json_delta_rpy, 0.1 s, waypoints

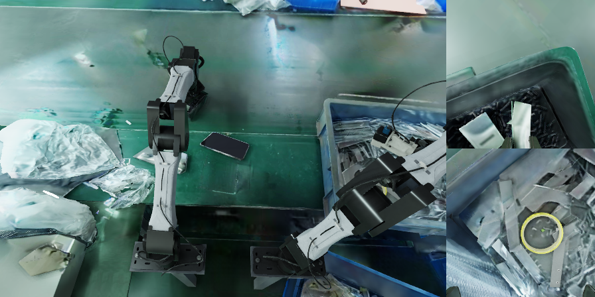R 204 -422 210, 20 13 -97, 75 -65 7, 92. L 581 168 46, 35 11 -93, 65 -75 16, 14. Camera -132 13 835, 52 2 -85, 4 -100 0

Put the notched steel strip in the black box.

{"right": {"position": {"x": 0.3, "y": -0.1, "z": -0.2}, "rotation": {"roll": 0.2, "pitch": 0.2, "yaw": -0.1}}, "left": {"position": {"x": 0.9, "y": -3.4, "z": -4.6}, "rotation": {"roll": 0.6, "pitch": 0.0, "yaw": -0.1}, "grip": 0.00}}
